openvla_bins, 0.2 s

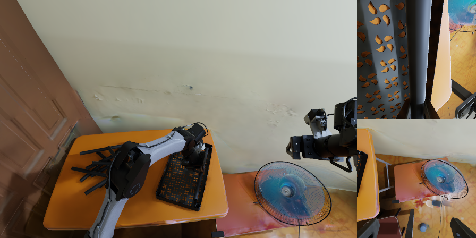R 408 101 607, 3 24 97, 100 4 -5, 92. L 101 231 836, 44 72 54, 85 -14 -50, 16. Camera 819, 0 -69 -73

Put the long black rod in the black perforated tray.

128 128 128 128 128 128 255 129 127 128 129 129 128 0
